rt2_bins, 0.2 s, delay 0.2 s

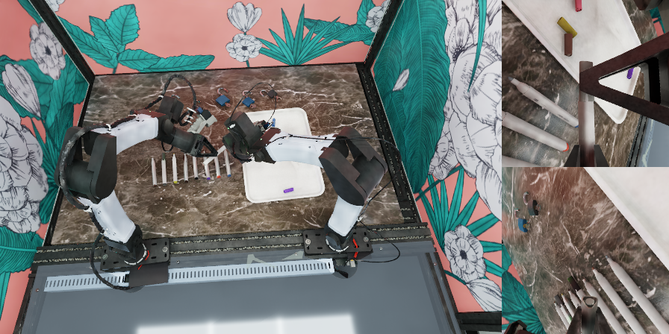R 317 10 90, 53 44 -73, -55 -48 -69, 11. L 286 62 91, -11 -78 -62, -53 -48 70, 11. Camera -193 -45 888, 47 -1 -88, -6 -100 -2

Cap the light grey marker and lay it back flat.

0 128 128 128 128 128 128 255 128 128 128 128 128 128 255
